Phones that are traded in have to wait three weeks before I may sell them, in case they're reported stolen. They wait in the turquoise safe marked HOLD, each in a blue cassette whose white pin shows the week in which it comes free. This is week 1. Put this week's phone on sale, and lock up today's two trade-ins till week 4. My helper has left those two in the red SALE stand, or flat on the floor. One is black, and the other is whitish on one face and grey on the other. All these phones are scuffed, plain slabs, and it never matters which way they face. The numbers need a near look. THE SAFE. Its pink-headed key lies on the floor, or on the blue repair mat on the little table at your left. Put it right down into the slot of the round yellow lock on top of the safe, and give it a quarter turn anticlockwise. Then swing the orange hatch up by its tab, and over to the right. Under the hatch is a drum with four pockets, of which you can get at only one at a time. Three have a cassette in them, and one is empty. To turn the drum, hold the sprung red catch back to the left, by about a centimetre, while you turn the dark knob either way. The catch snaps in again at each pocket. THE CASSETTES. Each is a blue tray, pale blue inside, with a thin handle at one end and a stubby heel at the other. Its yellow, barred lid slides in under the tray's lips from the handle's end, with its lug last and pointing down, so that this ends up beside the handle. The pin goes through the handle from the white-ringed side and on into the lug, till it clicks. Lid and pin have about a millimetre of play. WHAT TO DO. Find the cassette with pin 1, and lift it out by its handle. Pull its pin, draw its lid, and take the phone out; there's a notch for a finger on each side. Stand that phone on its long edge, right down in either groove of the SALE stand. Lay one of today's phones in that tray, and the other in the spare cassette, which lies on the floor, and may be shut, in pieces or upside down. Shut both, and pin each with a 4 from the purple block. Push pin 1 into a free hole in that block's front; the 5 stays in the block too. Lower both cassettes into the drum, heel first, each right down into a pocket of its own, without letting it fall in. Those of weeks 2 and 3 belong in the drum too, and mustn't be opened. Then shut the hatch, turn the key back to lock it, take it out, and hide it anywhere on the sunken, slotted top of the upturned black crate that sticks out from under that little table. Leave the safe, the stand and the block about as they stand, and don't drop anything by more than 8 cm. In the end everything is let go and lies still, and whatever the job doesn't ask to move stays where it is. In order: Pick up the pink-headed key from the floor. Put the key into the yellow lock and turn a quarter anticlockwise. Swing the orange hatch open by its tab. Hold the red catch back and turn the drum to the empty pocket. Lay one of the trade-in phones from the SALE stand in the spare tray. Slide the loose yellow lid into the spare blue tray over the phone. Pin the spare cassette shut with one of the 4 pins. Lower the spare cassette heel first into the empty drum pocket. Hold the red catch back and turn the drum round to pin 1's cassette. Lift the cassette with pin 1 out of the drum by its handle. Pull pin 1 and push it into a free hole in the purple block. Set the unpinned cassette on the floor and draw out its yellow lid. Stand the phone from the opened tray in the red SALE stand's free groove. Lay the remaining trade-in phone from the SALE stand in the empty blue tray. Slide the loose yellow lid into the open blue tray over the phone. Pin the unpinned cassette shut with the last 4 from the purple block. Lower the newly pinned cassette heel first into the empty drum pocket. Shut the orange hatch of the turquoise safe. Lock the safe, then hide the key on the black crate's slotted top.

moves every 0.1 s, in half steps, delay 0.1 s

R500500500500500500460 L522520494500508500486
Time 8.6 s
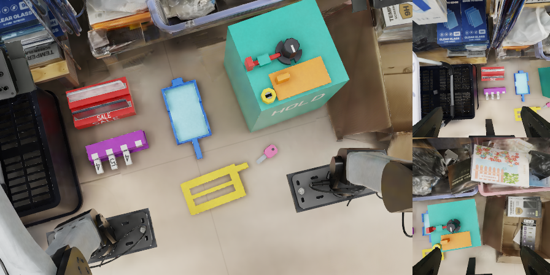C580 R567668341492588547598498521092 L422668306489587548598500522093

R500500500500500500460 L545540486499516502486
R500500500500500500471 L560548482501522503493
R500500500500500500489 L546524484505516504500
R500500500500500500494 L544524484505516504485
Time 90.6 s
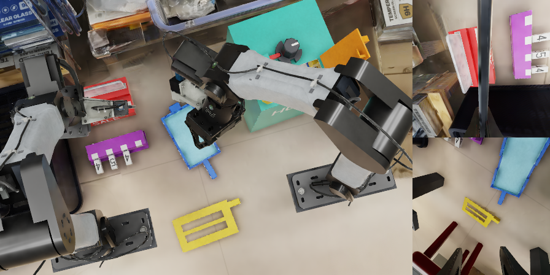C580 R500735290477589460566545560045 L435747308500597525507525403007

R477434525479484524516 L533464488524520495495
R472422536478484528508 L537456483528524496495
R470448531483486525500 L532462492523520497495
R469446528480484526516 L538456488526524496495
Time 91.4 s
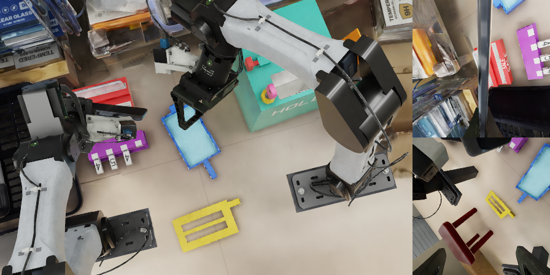C580 R495714296469574441548566558086 L443732304507586551489551415007

R480518490489496506500 L562438472539538495495
R492518494489498500500 L572448472534538492495
R493520495491498501500 L581458471526538489495
R494516498491498501500 L592480471512536486495
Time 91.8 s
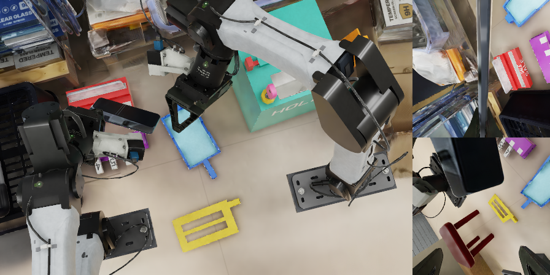C580 R492714295467573440544568558089 L451720301518574565475568430007

R494516498492500499500 L593498474502530486495
R496514498494500500500 L584508476495522485495
R498506499 L567514480493512486495
L549514486494506489495
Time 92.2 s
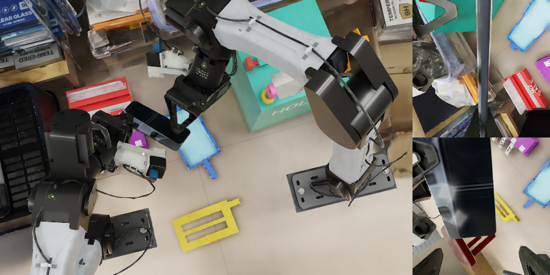C580 R492716295467571438544570556089 L466717297535570563466572439007

L539514490493502491495
R500504500 L530516491493500491495
R502504501 L525514493494498493495
L519512495496498494495
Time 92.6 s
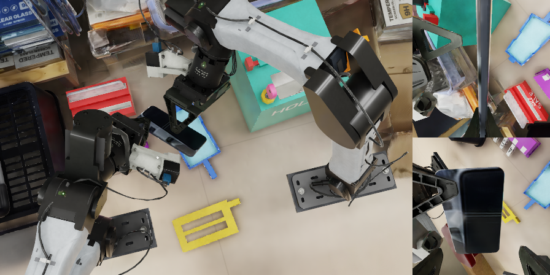C580 R492716295467570437544570556089 L474718296540570559465571438007

L517510496496500494495
L515510495498500495495
L518508494498500495495
L518508494498502495495
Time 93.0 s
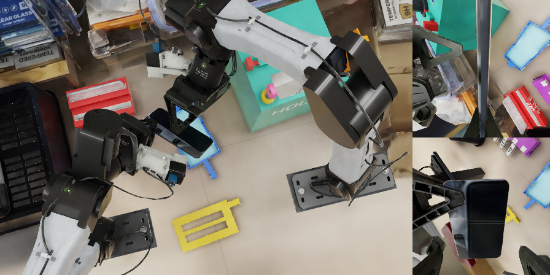C580 R492716295467570437544571556089 L477719295542571556465570437007

L510508498
L504506500
L503502499
hold
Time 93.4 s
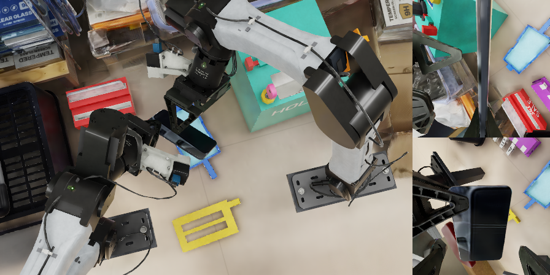C580 R492716295467570437544571556089 L478720295543572555465569436007

hold
hold
L502504496
L502506496
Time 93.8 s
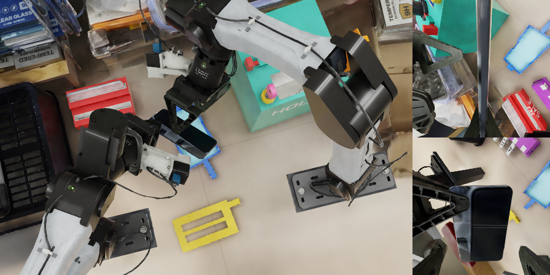C580 R492716295467570437544571556089 L478720295543572555466569436007

L502504496
L503498499
hold
hold
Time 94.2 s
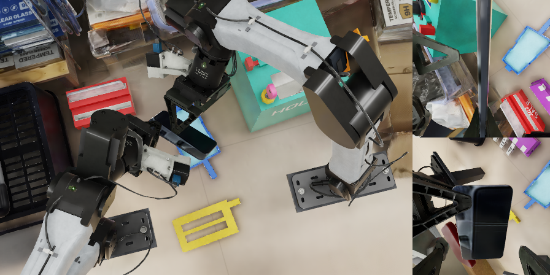C580 R492716295467570437544571556089 L478721294543572555466569436007

R497508497
R495516491497500501500
R495518487
R492518482
R490514478
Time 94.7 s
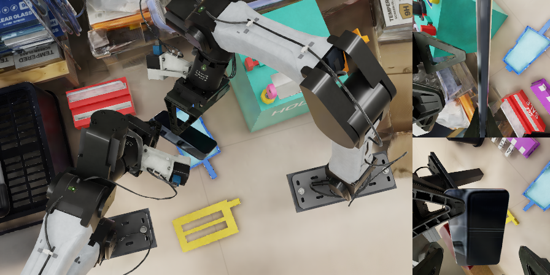C580 R491719294467571437543570556089 L478721294543572555466569436007

R490510478494502500500
R491506481494504500500
R492506484494504500500
R492506484
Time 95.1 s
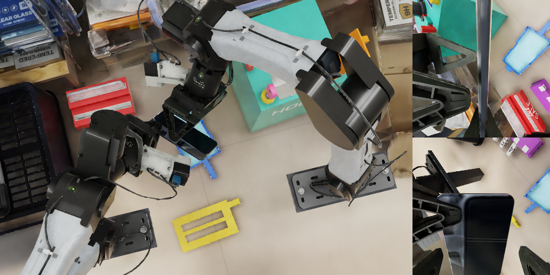C580 R490722292466570437543571556089 L478721294543572555466569436007

R491504481
R493500486
R496496490
R496494494
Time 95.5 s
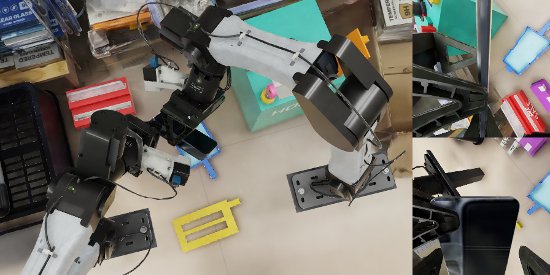C580 R489723290466570437543571556089 L478721294543572555466569436007

R496494494
R496494494
R496494494
R498496495
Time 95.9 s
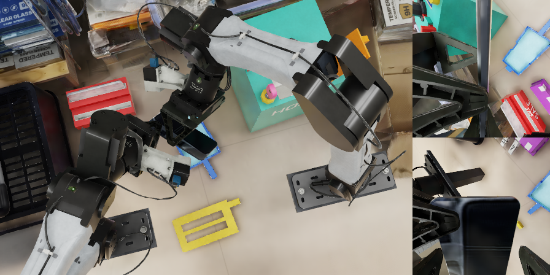C580 R489723290466569436544571555089 L478721294543572555466569436007

R497496497
hold
hold
hold
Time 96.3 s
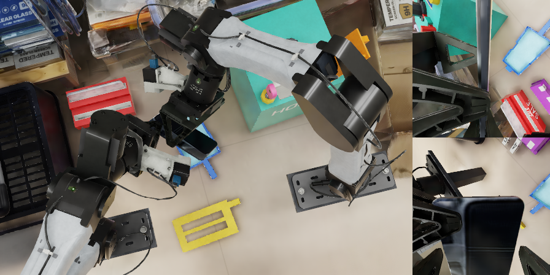C580 R489723289466569436544572554089 L478721294543572555466569436007

R499498502502500501460
R499498502502500501460
R501498503503500499460
R501500503503500499460
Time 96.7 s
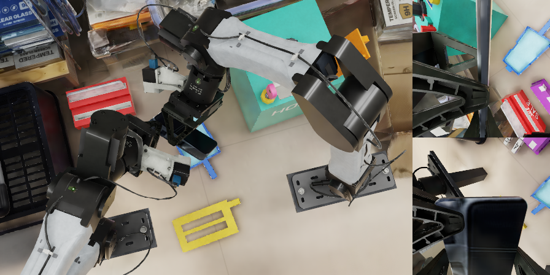C580 R489723289466568435544573553073 L478721294543572555466569436007

R501500503503500499460
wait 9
L500500500501500498521
L500500500501500498521
L500500500500500500514
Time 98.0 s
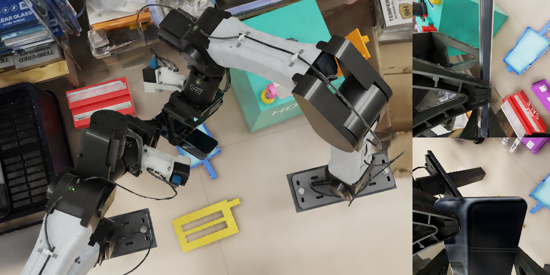C580 R489723290467570436545571554073 L479720295544571555467570437019

R494492498 L496506498
R494490498496500505490 L496506500
R494490498496500505490 L496506500
R494490498496500505490 L496504500
R494490498498500506490 L498504499
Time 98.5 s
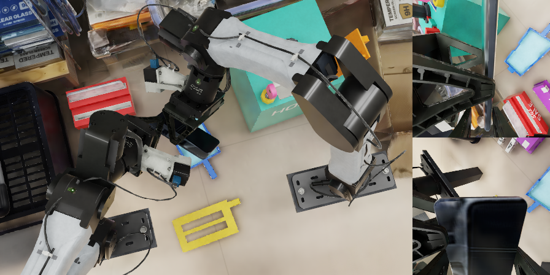C580 R490724290468571437546570555073 L479720295545570555467570437026

R494492498
R496494498
R498496499 L496502500
R497496501 L496502500
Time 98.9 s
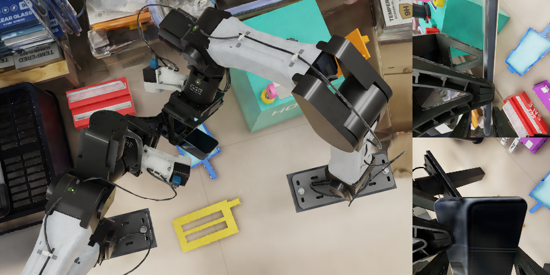C580 R489723290467569436545571554073 L479720295545570555467570437026

hold
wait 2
L494498493
L489492489
L486484486499498502500
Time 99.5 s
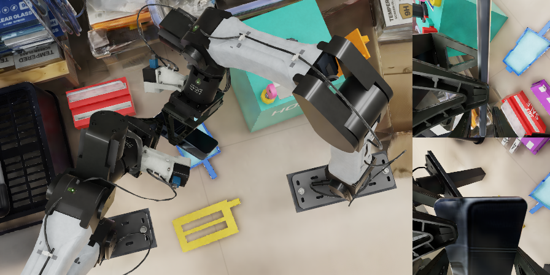C580 R489723289466569436544571554073 L478721294544572554466569436026

L484472487
R501528507511506489490 L483450478503498497500
R505558515522512479490 L482438466500498494500
R513576516524518469490 L489432454496494488500
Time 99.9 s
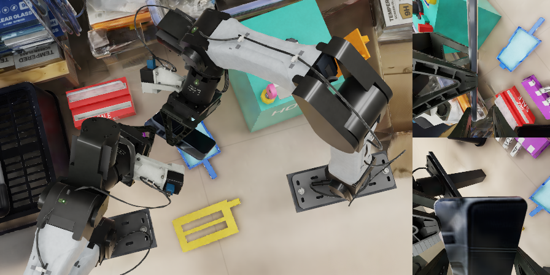C580 R487724290465571439542570557073 L474718289541574553467566433026

R530586510521522459490 L497424449492492482500
R534586506520522456490 L502424444490488478500
R531566504513518464490 L506440466495490481500
R534576508516520461490 L509460489500494485500
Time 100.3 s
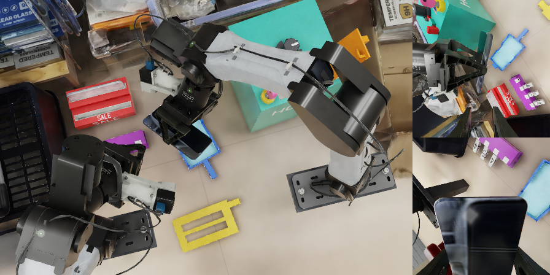C580 R486732292468581451553558562073 L472709279541576551473563428026

R531596513524522458490 L510480498499498491500
R537616511528526449490 L510486498499500493500
R545628512530528443490 L508486497499500493500
R551636517531532441490 L507486499500500494500
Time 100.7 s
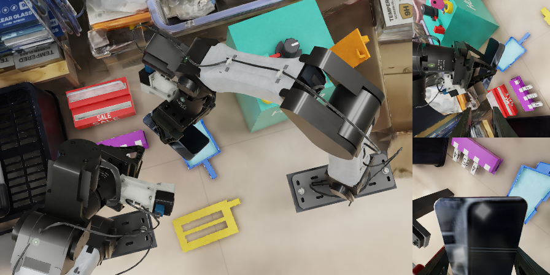C580 R485740294474590464563544564073 L472707279542574552477564427026

R554634521534534440490 L507488499
R554630522535534441490 L505494498
R554626522537532444490 L504496500
R546594524531526457490
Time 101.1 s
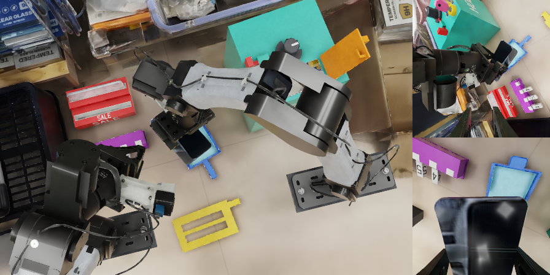C580 R487757296491598480577520561073 L472705278544574552478564427026

R538578529530522465490
R528568531529520471490
R525570528528518470490
R528562520522516472490
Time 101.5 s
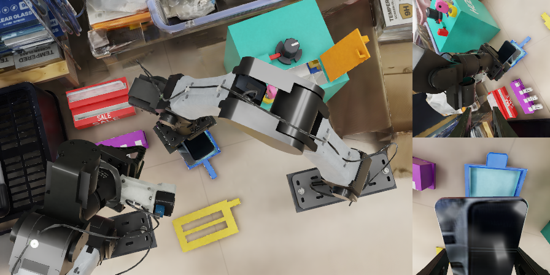C580 R489767297503600490583503555073 L473705278544573551478564427026

R526554520519512480490
R525548519515510485490
R524546516512508486490
R528546512511506485490
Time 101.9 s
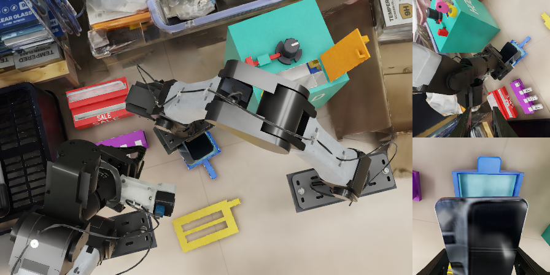C580 R490771298507600495586497552073 L473705278544573551478564427026

R526546511511504485490
R526544511511504485490
R526544511511504485490
R524538510510504487490
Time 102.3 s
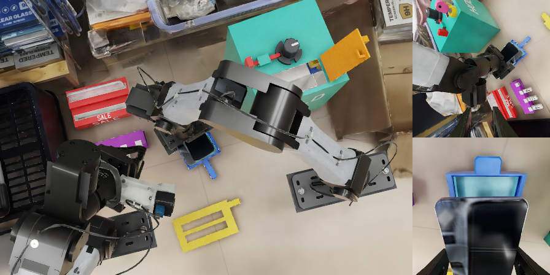C580 R490775299508600496586495551073 L473705278544573551478564427026

R524534510510504487490
R524530510509504489490
R524528510509504489490
R527528509510504487490
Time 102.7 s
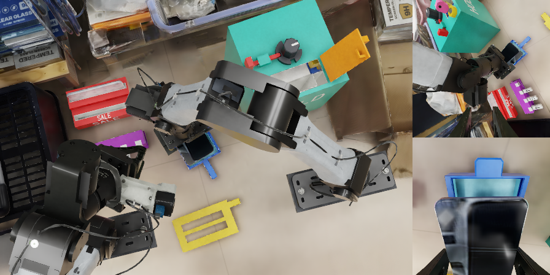C580 R489776299508600496586495551073 L473705278544573551478564427026

R529528508508504486490
R526522506507504488490
R515512506505502493490
R507504503
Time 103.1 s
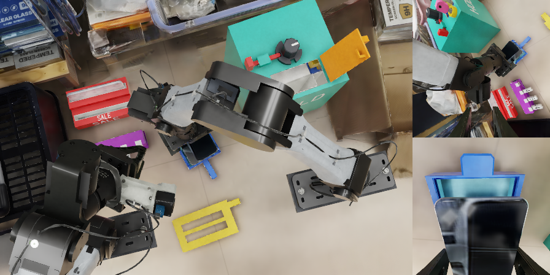C580 R492779300512599499586490550073 L473705278544573551478564427026

R506504500
R504504500
R505502498
R503502497
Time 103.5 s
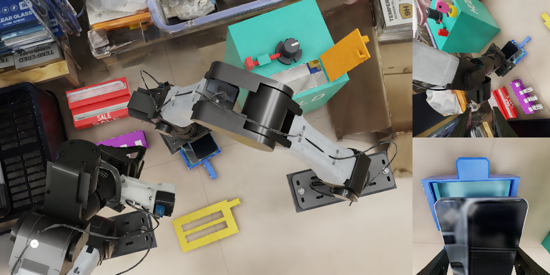C580 R492779300513599500586489549073 L473705278544573551478564427026

R503500497
R503500497
R503500497
R503500497
R503500497
R503500497
R503500497
R503500497
R503500497
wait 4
R498504499
R498510499
R496514498
R496518498499502502490
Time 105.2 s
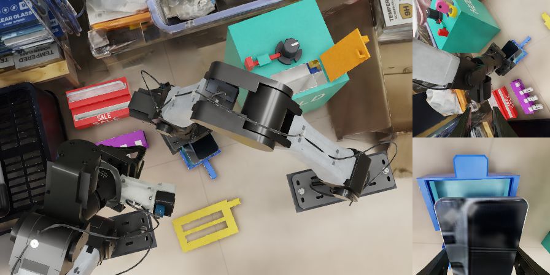C580 R493779300513599500586488549073 L473705278544573551478564427026

R494516500
R489512500500502504490
R488510502500502506490
R486508503500502506490
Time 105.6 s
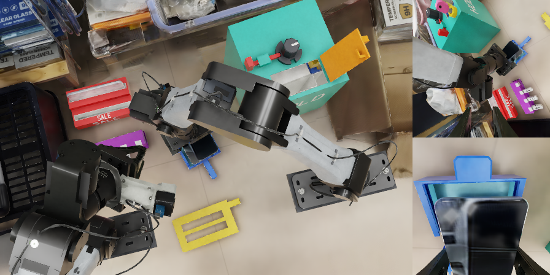C580 R492781300512599501586490549073 L473705278544573551478564427026

R494508500
R498508499
R498506499
R497504501
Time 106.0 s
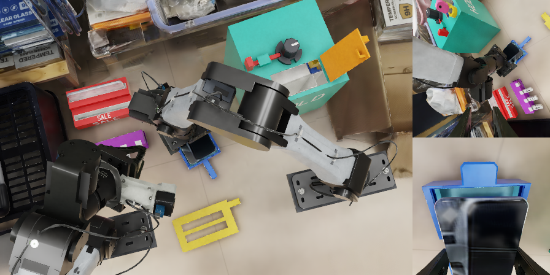C580 R491782300510599501587491549073 L473705278544573551478564427026

R497504501
R498504499
R497504501
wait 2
R497500503
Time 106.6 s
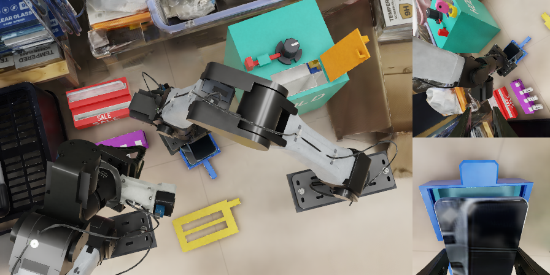C580 R491782300511599500587491549073 L473705278544573551478564427026

R495498502
R497498503
R497498501
R497498501
R496498500
hold
R497498503
R497498503
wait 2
R496498500
hold
R497504503
R498508504499500502490
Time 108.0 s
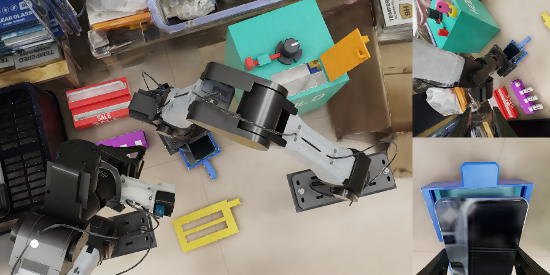C580 R491782300510599500587491548073 L473705278544573551478565427026

R497512501
R497516501499500502490
R497518501
R497516501501500503490
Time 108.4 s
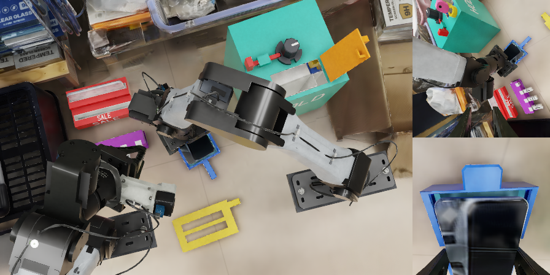C580 R490784300509600500587492548073 L473705278544573551478565427026

R499516502
R500516500
R505512498
R505508498
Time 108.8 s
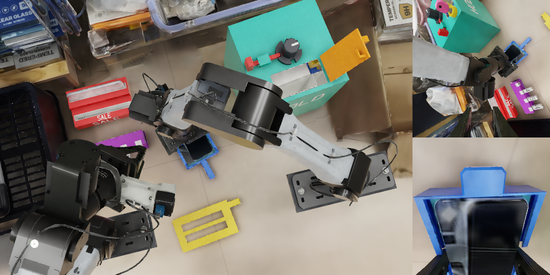C580 R489786301508600501587493548073 L473705278544573551478565427026

R504504500
R503504499
R504504500
R504504500
R505504498
R505504498
R505504498
R505502498
R505502498
R505500498
R504500500
R504500500
R504500500
R504500500
R504500500
R504500500
R504500500
R504500500
R504500500
R504500500
R503500499
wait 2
R503500499500500500514
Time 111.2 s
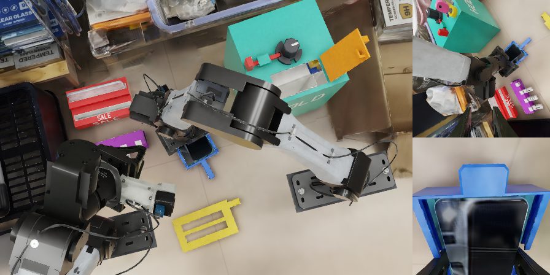C580 R489787301507600501587493548073 L473705278544573551478565427026

R503500499500500500511
R503500499500500500509
hold
hold
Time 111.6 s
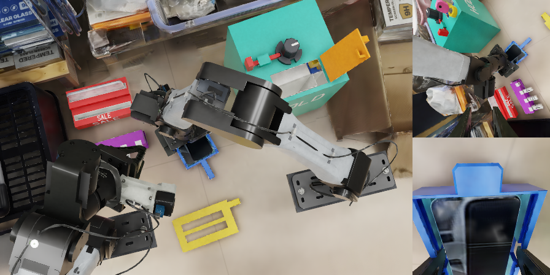C580 R490787301508600501587493548083 L473705278544573552478565427026

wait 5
R499494497
R499484497
R499476497500498500500
R496468498
R491452501
R486436503
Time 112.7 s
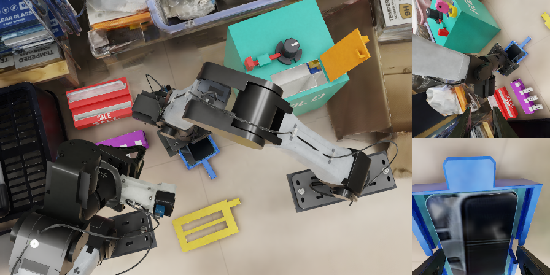C580 R492786300510600500587492548083 L473705278544573552478565427026

R484432498502488510500
R485436489503480514500
R495454476503468514500
R497468471503464514500
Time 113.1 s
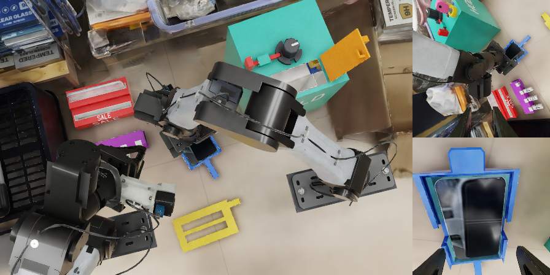C580 R494779298510600500585492552083 L473705278544573552478565427026

R494476474503464514500
R486476486502474512500
R482476490501478513500
R477476493503480514500
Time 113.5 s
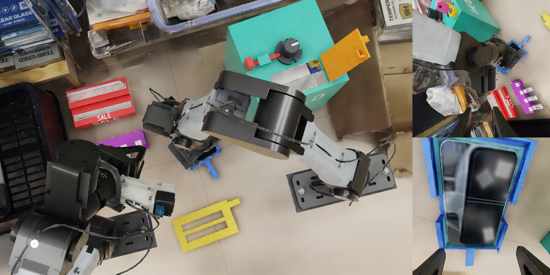C580 R498779294508600501577494564083 L473705278544573552478565427026

R481476488501478513500
R479476487503478514500
R481478488503480514500
R481478488501480513500
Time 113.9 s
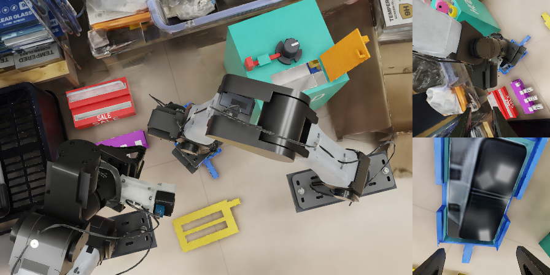C580 R500778292506600501571495570083 L473705278544573552478565427026

R477478493502484512500
R473478497502490512500
R470478500502494512500
R471478503502494512500
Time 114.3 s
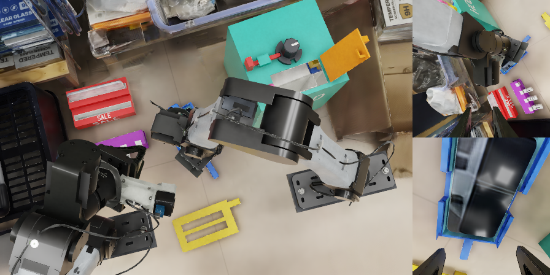C580 R501778290505600501567496574083 L473705278544573552478565427026

R471478503502496512500
R471478503502496512500
R473482502501496509500
R483490499
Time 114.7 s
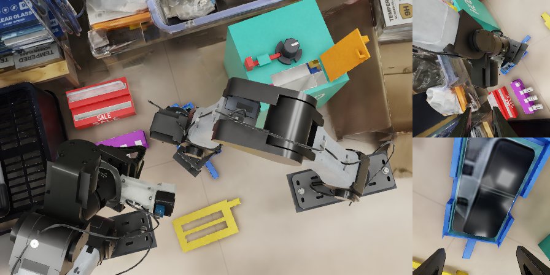C580 R499777291502600502566497575083 L473705278544573552478565427026

R489494500
R488496502
R490496502
R490496502
R492496503
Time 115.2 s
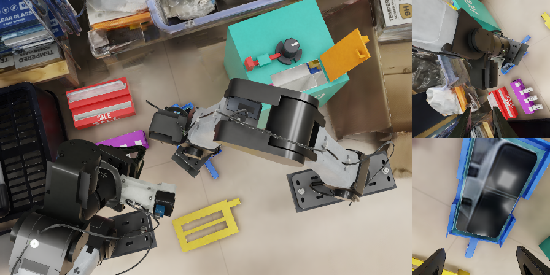C580 R498776290501600502565498576083 L473705278544573552478565427026

R495496502
hold
hold
R511500485501486503495
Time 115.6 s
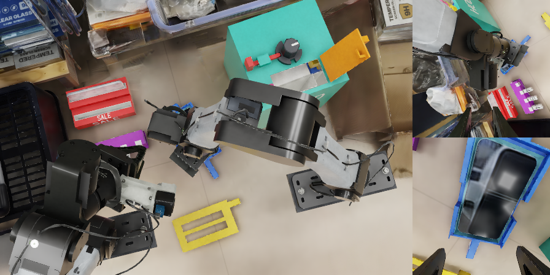C580 R497776290500600502565499576083 L473705278544573552478565427026

R519500469501470507495
R536502454501458507484
R555508447499452502487
R558510449500450500481
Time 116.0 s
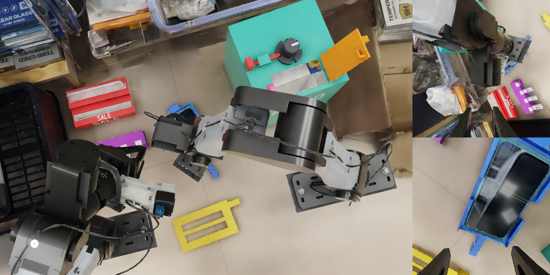C580 R497774286493600503553501585069 L473705278544573552478565427026

R556510450499450502487
R556508450501448503481 L520486493504486502509
R556508450501448503487 L540470488510470502509
R558508449499448502483 L537464505512448498514
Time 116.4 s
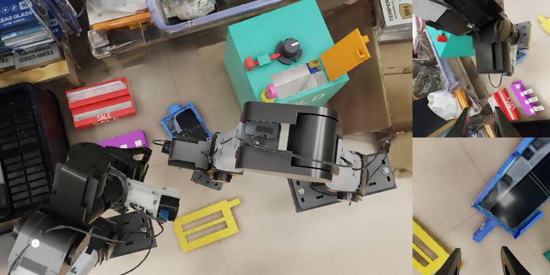C580 R502774278487599502529502596045 L477705275547574548471564429033

R558508450499448502488 L515462541513422495510
R555508451499450502494 L500484582508420492505
R553510455499452502500 L500496598504436486500
R547510465500464500500 L494502578501458487500
